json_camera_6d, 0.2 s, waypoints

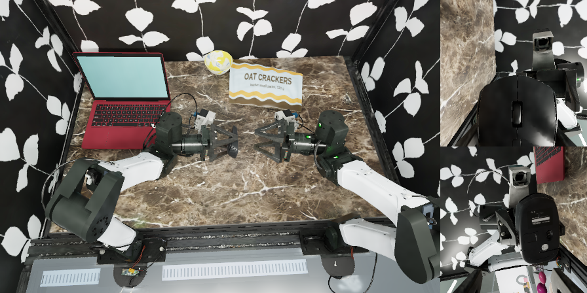R 107 -18 731, -98 -9 15, 7 61 79, 65. L 32 -9 771, 99 -2 15, 12 -49 -86, 61. Camera 858, 0 -46 -89
{"right": {"position": [0.107, -0.018, 0.731], "rotation": [0.160, -0.792, 0.590, 0.071, 0.605, 0.793], "gripper": 0.065}, "left": {"position": [0.032, -0.009, 0.771], "rotation": [-0.087, -0.872, 0.481, 0.119, -0.488, -0.864], "gripper": 0.061}}

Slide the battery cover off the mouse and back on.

{"right": {"position": [0.093, -0.010, 0.724], "rotation": [0.074, -0.774, 0.628, 0.080, 0.633, 0.770], "gripper": 0.064}, "left": {"position": [0.032, -0.022, 0.745], "rotation": [-0.094, -0.885, 0.456, -0.003, -0.458, -0.889], "gripper": 0.051}}
